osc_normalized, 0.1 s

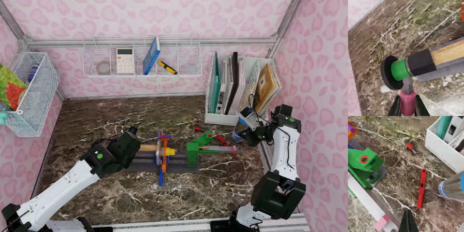R 334 -355 210, 41 49 -77, 61 -78 -17, 0. L 279 146 233, 62 12 -78, -35 -84 -41, 17. Camera -88 -45 979, 57 -3 -82, -5 -100 0

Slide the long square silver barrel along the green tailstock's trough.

[-0.067, -0.049, -0.047, 0.034, 0.033, -0.072, 1.00, -0.017, -0.075, 0.005, 0.023, -0.013, -0.089, 1.00]
